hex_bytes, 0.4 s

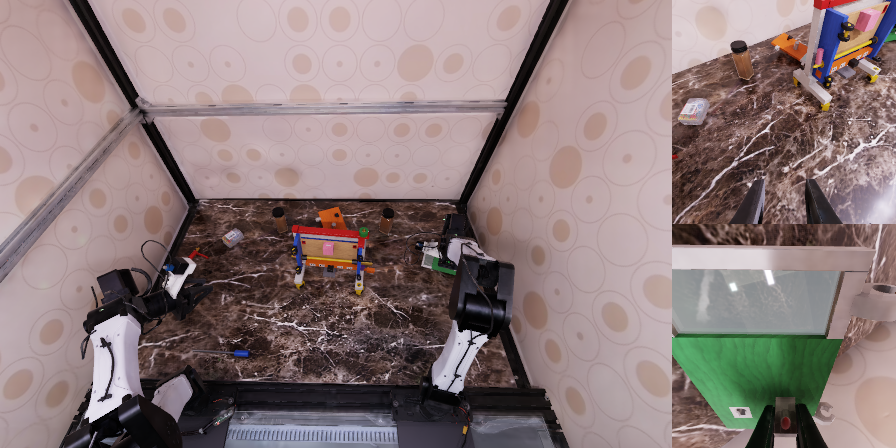R 390 829 546, 40 83 40, 28 -52 81, 14. L -360 686 363, 56 49 66, 76 0 -65, 31. Camera 885, -1 77 64, 100 1 0

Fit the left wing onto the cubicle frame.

7B089B6EB801815809FFF800800800800800800AC0
